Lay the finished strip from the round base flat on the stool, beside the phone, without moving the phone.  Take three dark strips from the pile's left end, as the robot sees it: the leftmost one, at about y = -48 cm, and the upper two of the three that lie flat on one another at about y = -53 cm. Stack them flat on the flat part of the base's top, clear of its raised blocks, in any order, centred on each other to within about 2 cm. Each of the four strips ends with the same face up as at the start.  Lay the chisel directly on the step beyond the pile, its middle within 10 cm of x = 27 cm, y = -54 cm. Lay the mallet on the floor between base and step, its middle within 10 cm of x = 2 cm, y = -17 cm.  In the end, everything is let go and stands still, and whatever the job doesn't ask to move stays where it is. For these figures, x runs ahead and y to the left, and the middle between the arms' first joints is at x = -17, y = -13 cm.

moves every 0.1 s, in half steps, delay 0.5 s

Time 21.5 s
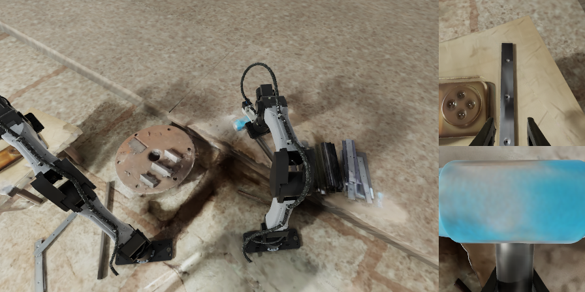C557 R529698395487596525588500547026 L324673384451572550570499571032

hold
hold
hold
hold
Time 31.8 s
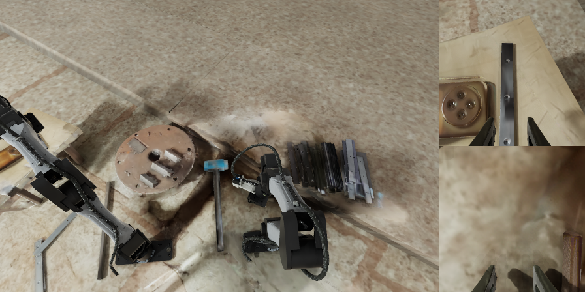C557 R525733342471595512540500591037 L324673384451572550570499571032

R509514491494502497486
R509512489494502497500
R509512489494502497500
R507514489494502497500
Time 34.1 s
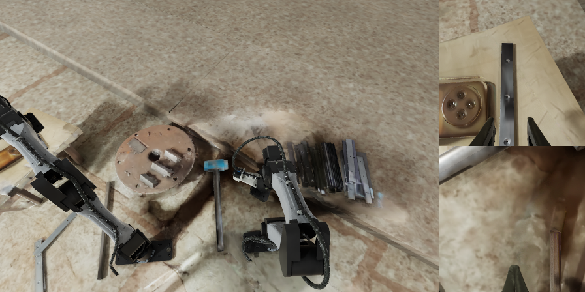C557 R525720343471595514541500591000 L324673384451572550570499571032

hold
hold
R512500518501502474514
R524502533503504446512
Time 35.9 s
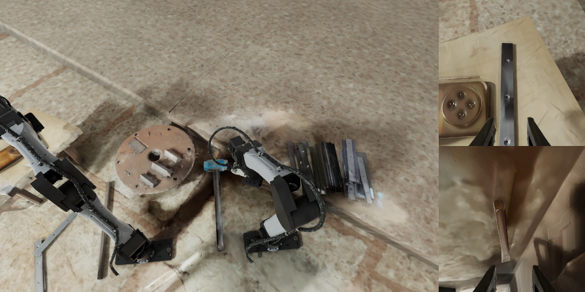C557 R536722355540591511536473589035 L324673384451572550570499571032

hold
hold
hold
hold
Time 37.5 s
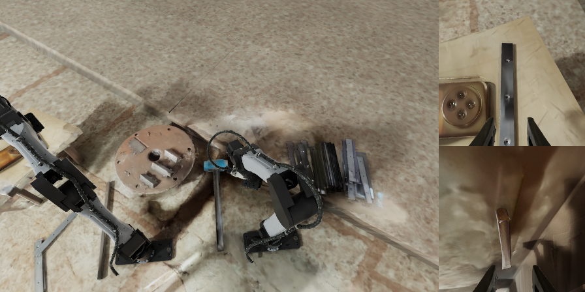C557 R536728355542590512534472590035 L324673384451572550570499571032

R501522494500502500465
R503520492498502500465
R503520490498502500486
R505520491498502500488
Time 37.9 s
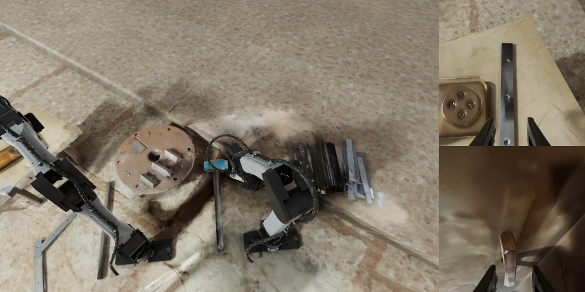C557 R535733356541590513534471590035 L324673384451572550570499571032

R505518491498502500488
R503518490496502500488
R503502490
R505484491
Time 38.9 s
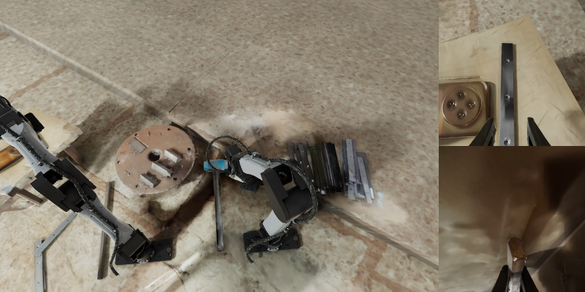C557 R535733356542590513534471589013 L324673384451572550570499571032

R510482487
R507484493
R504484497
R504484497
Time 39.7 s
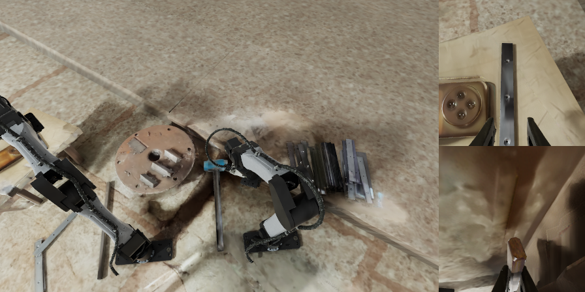C557 R535722355541590513534472590013 L324673384451572550570499571032

hold
hold
hold
R500478500
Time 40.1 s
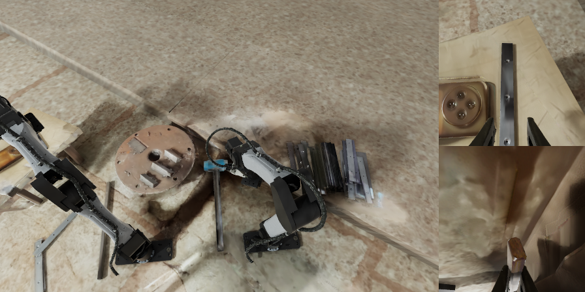C557 R535720355541590513534471589013 L324673384451572550570499571032

R500456500502502500490
R500412500504504500490
R502382498504506500490
R525380525504510499490
R550394551500512496490
R578444582497512494490
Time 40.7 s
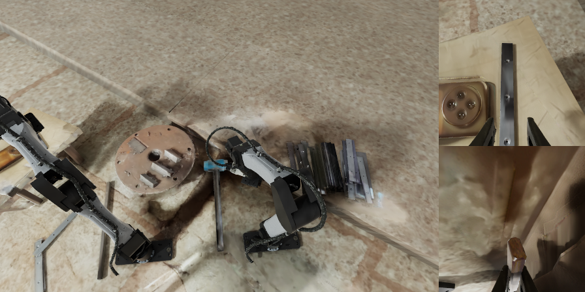C557 R535718356541590513534471589013 L324673384451572550570499571032

R585484609495506493490
R585510628495500493490
R581512645503496494490
R577504657508494497490
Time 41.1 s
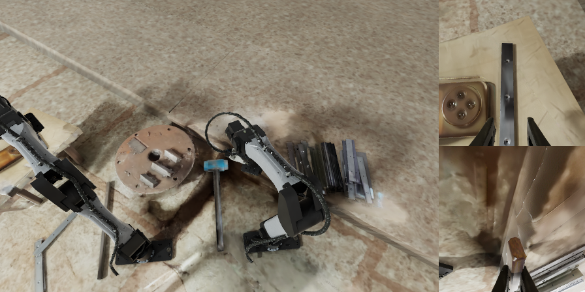C557 R537697363539590518540465585013 L324673384451572550570499571032

R577502661512496498490
R575506659512498498490
R573516654510498497490
R559538626500498500490
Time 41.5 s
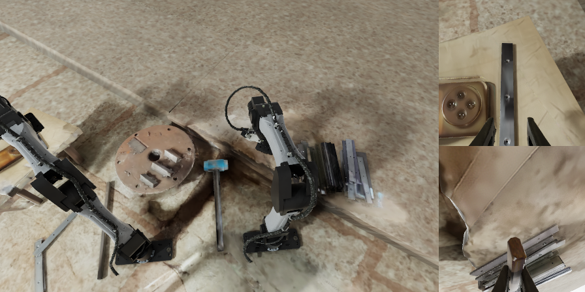C557 R552696380542590511546469583013 L324673384451572550570499571032

R548556601492498501490
R527566558484496502490
R512564530481496504490
R501554508483496504490
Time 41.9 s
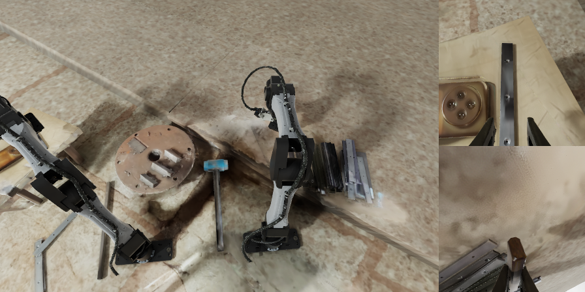C557 R566696404543589514547464580013 L324673384451572550570499571032

R497544506490498503490
R497532506
R499524506
R499522508
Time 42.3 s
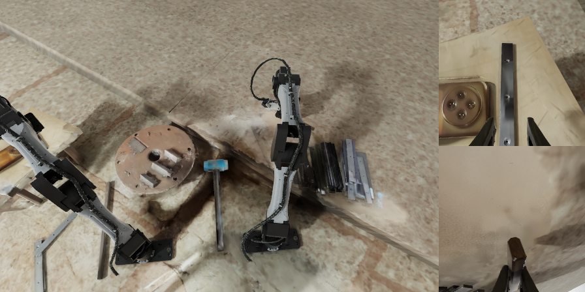C557 R573704417543590510547468582013 L324673384451572550570499571032

R499522508
R499522508
R499522508
R499520508
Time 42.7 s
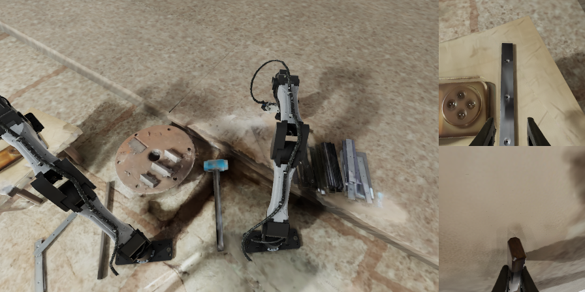C557 R572707417542590507547472584013 L324673384451572550570499571032

R499514506
R499514506
R499514506
R500514504
R498514504
R500514504
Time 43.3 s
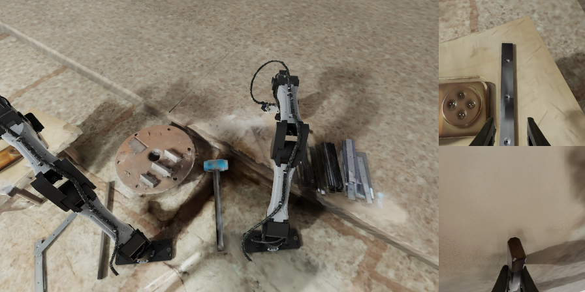C557 R572708417542591506547473584013 L324673384451572550570499571032

R500514504
R498514502
R500514502
R500512502
R500514502
R500514502
R500512502
R500506502498500500522
R500500502498500500522
R498470502502500500518
R495442493504500502500
R497430461512516520500
R500418423520534537500
R508420374526546548500
R511410348536552549500
R506414343548556548500
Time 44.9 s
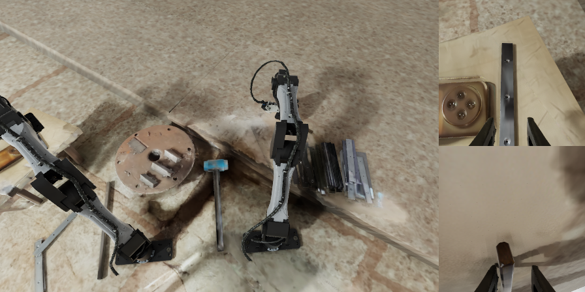C557 R573708420543590508546470583034 L324673384451572550570499571032

R498428357556558549500
R496444369561556548500
R496454374563554544500
R496464385568552539500
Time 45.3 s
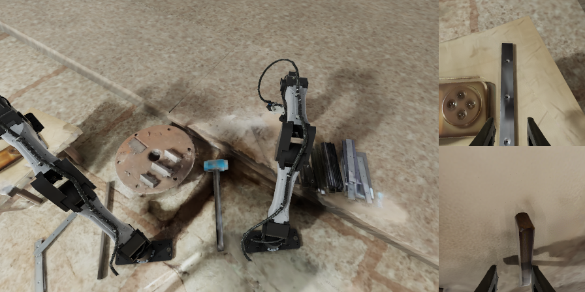C557 R576705404528596505565477572034 L324673384451572550570499571032

R493470394570550535500
R491476426565542528500
R489478456558532521500
R485474492543516513500
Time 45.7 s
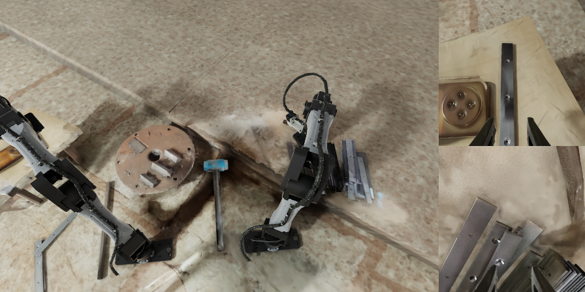C557 R580701377511597520589481542034 L324673384451572550570499571032

R483470508531506508500
R484462514522500503500
R485464510516500502500
R485468504514500502500
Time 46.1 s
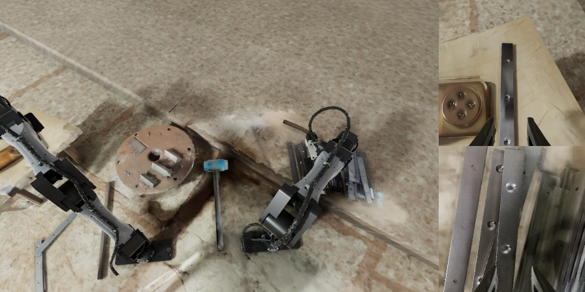C557 R582702358507590542599488510034 L324673384451572550570499571032

R484468502512500501500
R488472500510500501500
R490482499
R494494497
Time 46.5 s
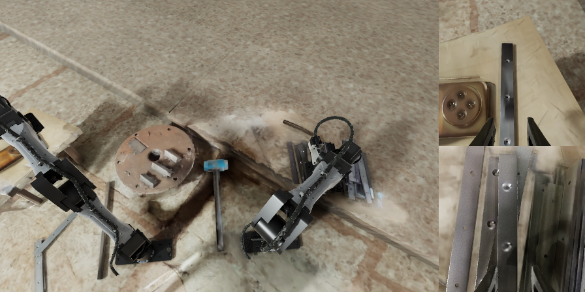C557 R582702359505587549599490507034 L324673384451572550570499571032

R498496498
R500496498
R502496500
R504496500
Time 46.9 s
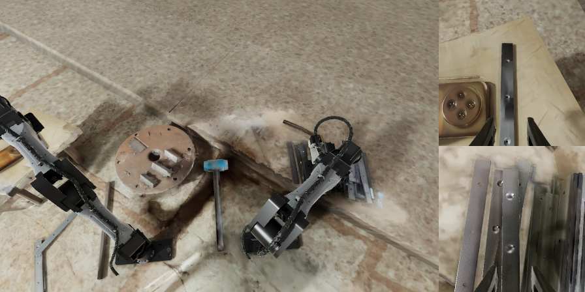C557 R580699359505584554599490507034 L324673384451572550570499571032

R504494502
R504496502
hold
hold
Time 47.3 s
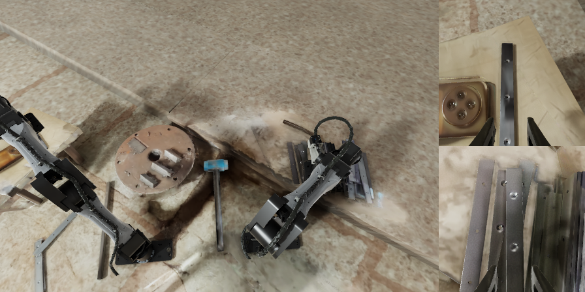C557 R579699359503584553599492507034 L324673384451572550570499571032

hold
R504518500494500503500
R508534499489500509500
R508544499486500512500
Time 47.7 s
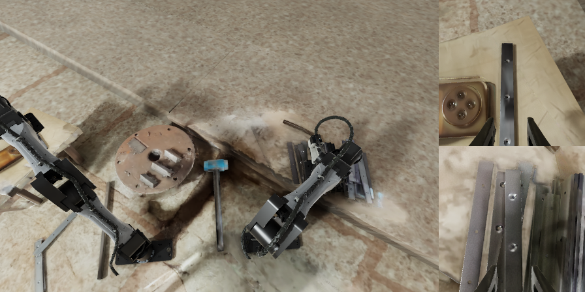C557 R580698359504584554599491507034 L324673384451572550570499571032

R508546497486500512500
R504538497489500511500
R503536494489500511500
R500528496491498507500
R500520496493498505500
R499516496496498503466
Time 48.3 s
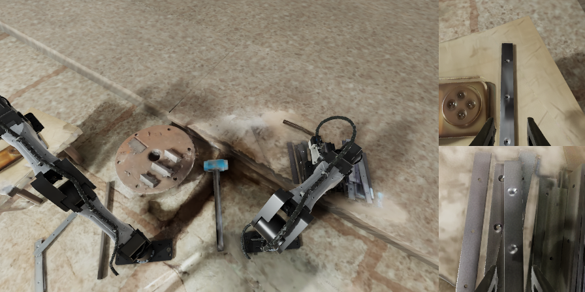C557 R580703359499587549600497506034 L324673384451572550570499571032

R499516496496498503466
R499516494496498503480
R499516494496498501480
R499516494496498501480
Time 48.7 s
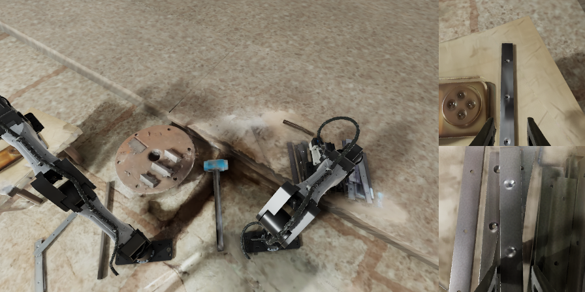C557 R581706359497588547600501506034 L324673384451572550570499571032

R499494496499498496490
R498470498503498492490
R498446498501498494490
R500420500500500496490
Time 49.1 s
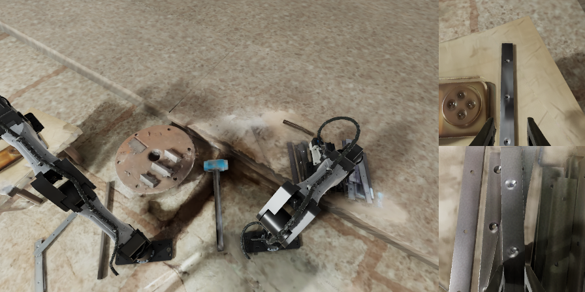C557 R581706359496588547600501506021 L324673384451572550570499571032

R502428502
R500454502
R490484497
R490490497
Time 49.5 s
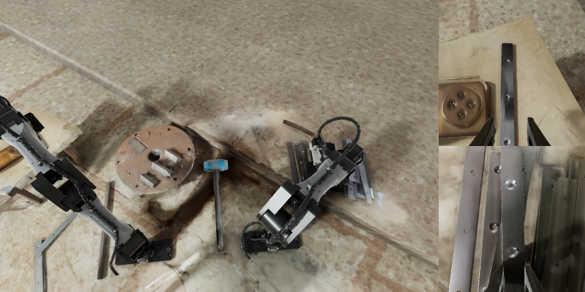C557 R580705358495589546600502506021 L324673384451572550570499571032

R496488500
R500486502
R500486502
R501486504
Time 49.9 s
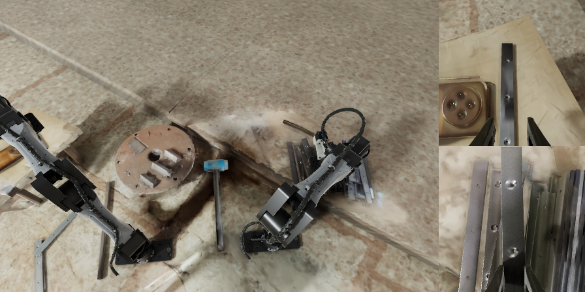C557 R581698359496589546600501506021 L324673384451572550570499571032

R501486504
R502488502
R502492502
R502496500
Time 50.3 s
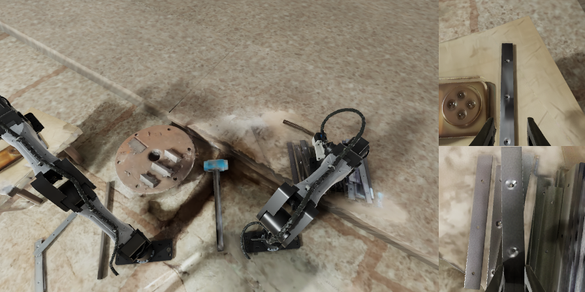C557 R581698358495589546600502506021 L324673384451572550570499571032

hold
hold
hold
R477500509500496500490
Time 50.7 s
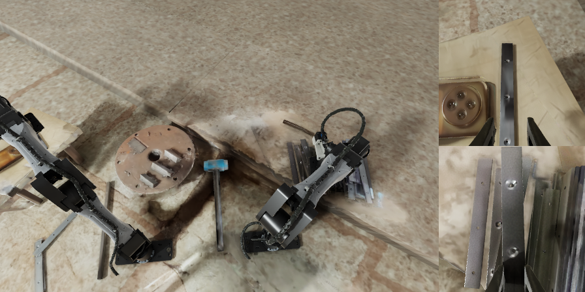C557 R581696359497588547600500506021 L324673384451572550570499571032

R456500515500492500490
R412502525500486500490
R381508531500482500490
R357516534498482504490
R352520536498484504490
R356520540498488504490
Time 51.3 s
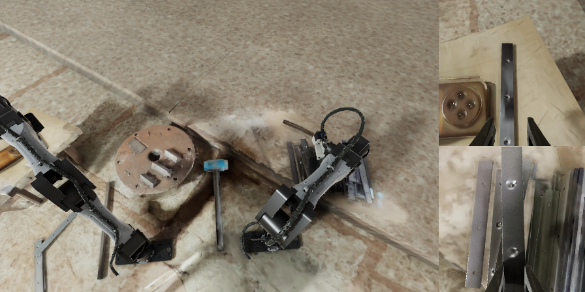C557 R579695360496588547600500508021 L324673384451572550570499571032

R357520545498490502490
R361518549500492500490
R362518555500494500490
R365516562502494498490
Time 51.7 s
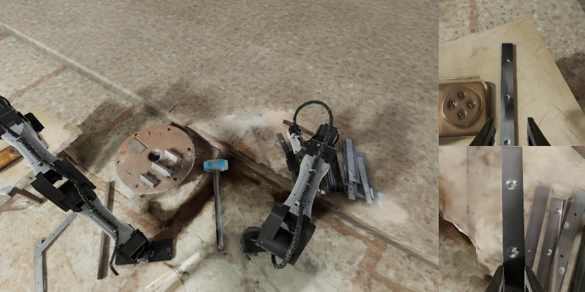C557 R554694366488587547596499527021 L324673384451572550570499571032

R362504569506494499490
R358494575512492500490
R351492576512490501490
R350494574512488501490
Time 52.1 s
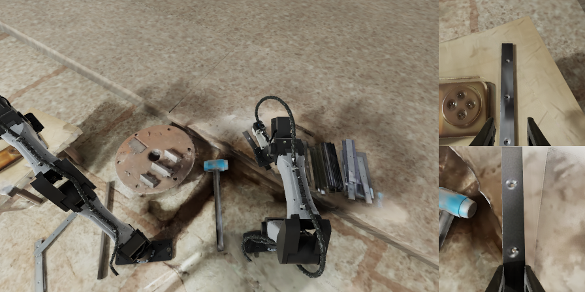C557 R527697371480588542590500543021 L324673384451572550570499571032

R348496572510486501490
R346500569510486501490
R344502567510484501490
R353518560510484501490
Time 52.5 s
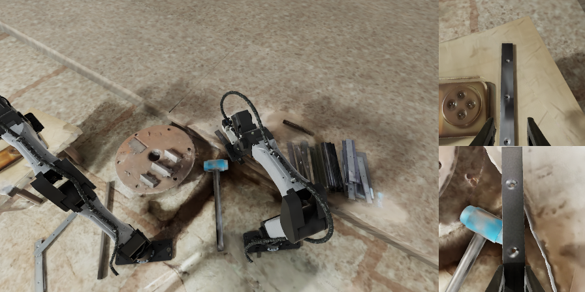C557 R502698378476589538585500553021 L324673384451572550570499571032

R364532556508484501490
R402558542506492499490
R429576535506498499490
R461572523
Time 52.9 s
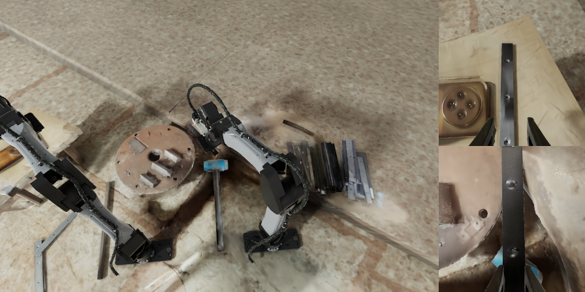C557 R475698388470588536577500563021 L324673384451572550570499571032

R475560523506504501490
R488554519506504501490
R494556513506504499490
R497550510
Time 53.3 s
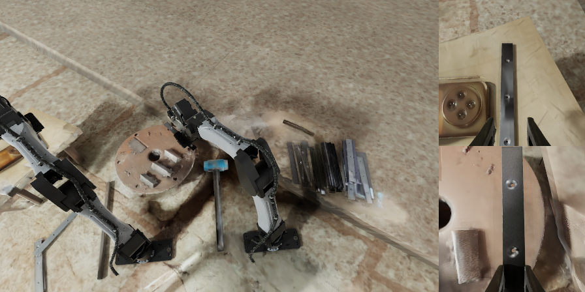C557 R456705393467588534572500570021 L324673384451572550570499571032

R497542508
R497532510
R497528508
R499530506
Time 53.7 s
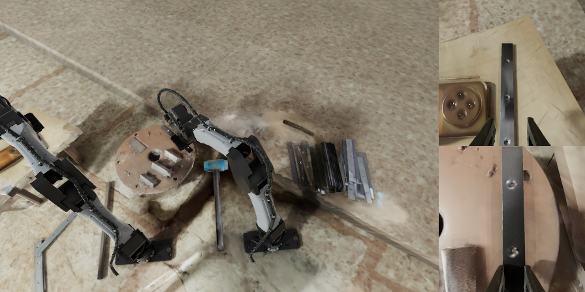C557 R454710395465587536572500569021 L324673384451572550570499571032

R500530504
R502528502
R502518500
R500516500
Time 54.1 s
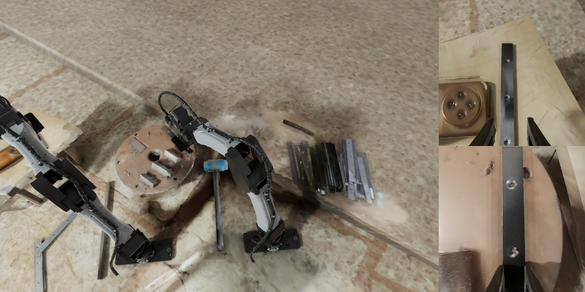C557 R453711395465586536572500569021 L324673384451572550570499571032

R500514500
R500512498
R502512496
R502512496
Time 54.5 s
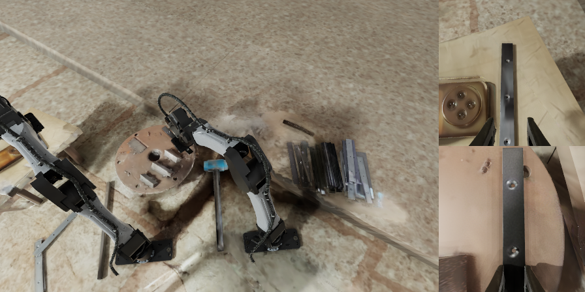C557 R453713396466586538573498568021 L324673384451572550570499571032

R502512496
R502512496
R502512496
R502512496
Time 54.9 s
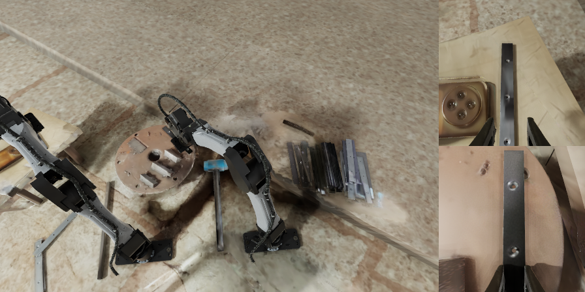C557 R453713396466586539573498568021 L324673384451572550570499571032

R502512496
R502512496
R502508496496498498514
R502504496496498498514
R502488496498498500513
R503472492500498502500
R530440486498508500500
R557408481500520500500
R611398468500530500500
R656392459504536502500
R687406457506540503500
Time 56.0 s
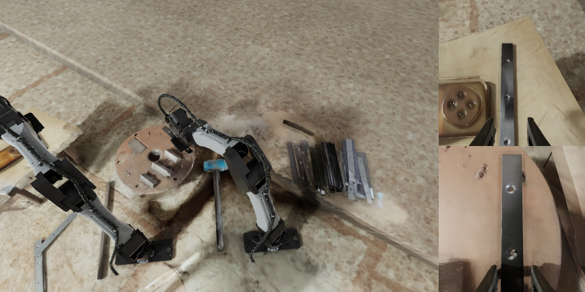C557 R453713397466585540574497568034 L324673384451572550570499571032

R696422466510542503500
R690440465508540501500
R684452461508538501500
R680452460508536501500
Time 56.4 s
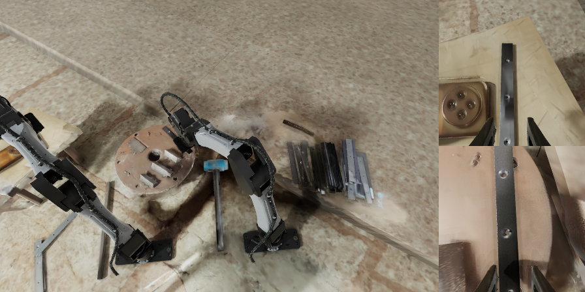C557 R463709392472587540579498561034 L324673384451572550570499571032

R681452458508536501500
R677454456508532499500
R674460449506528499500
R670466445504526499500
